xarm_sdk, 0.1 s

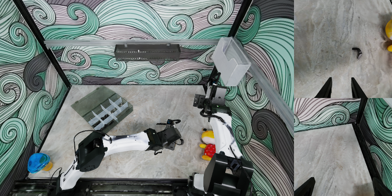R 400 -400 245, 76 -15 -64, -20 -98 0, 92. L 238 -204 84, 43 -40 -81, -40 -89 23, 31. Camera -109 -85 866, 64 1 -76, 1 -100 -1
right.set_servo_cartesian([399.9, -399.6, 244.7, -179.6, -50.5, -11.6])
right.set_gripper_position(850)
left.set_servo_cartesian([237.8, -204.1, 84.3, 164.3, -32.6, -15.3])
left.set_gripper_position(287)

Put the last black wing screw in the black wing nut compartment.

right.set_servo_cartesian([399.9, -399.5, 244.7, -179.7, -50.5, -11.6])
left.set_servo_cartesian([225.3, -241.0, 82.6, 161.5, -36.7, -10.7])
left.set_gripper_position(291)
